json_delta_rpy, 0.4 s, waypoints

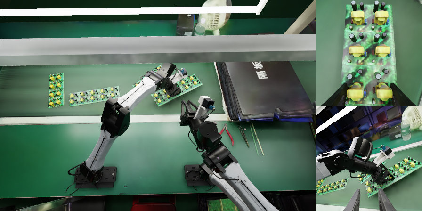R 267 -162 257, 95 25 -18, 16 -89 -43, 29. L 447 -150 69, 22 -54 -81, -89 -45 6, 66. Camera 0 -38 859, 40 -1 -92, -2 -100 0

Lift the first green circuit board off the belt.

{"right": {"position": {"x": 0.0, "y": -0.1, "z": -0.1}, "rotation": {"roll": 1.4, "pitch": 0.3, "yaw": -0.4}, "grip": 0.32}, "left": {"position": {"x": -3.6, "y": 1.5, "z": 72.3}, "rotation": {"roll": -13.5, "pitch": -4.9, "yaw": 0.2}, "grip": 0.26}}
